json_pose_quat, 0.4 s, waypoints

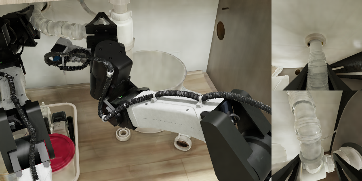R 480 57 416, 97 -8 21, -21 0 98, 78. L 696 247 368, 88 -44 17, -7 24 97, 40. Camera -162 88 772, 74 -13 -65, -17 -98 0
{"right": {"position": [0.480, 0.057, 0.416], "rotation": [0.570, 0.466, 0.420, 0.531], "gripper": 0.078}, "left": {"position": [0.696, 0.247, 0.368], "rotation": [0.685, 0.515, 0.385, 0.342], "gripper": 0.040}}

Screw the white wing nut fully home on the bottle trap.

{"right": {"position": [0.490, 0.070, 0.408], "rotation": [0.535, 0.514, 0.467, 0.480]}, "left": {"rotation": [0.684, 0.515, 0.386, 0.343], "gripper": 0.000}}
